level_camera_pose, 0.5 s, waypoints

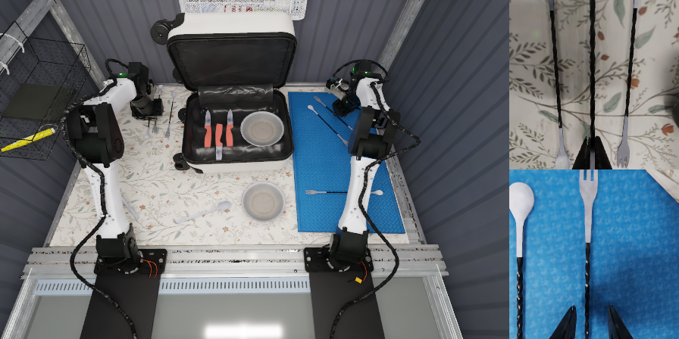R 341 797 751, -10 93 36, 80 -14 58, 29. L -371 777 694, -3 95 31, 100 0 8, 6. Camera 827, 1 86 52, 100 -1 0
R585699438490593536580486558029 L407694424497595531600500508006

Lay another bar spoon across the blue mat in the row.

R586702437490593534581487557000 L407694424497595531600500508000
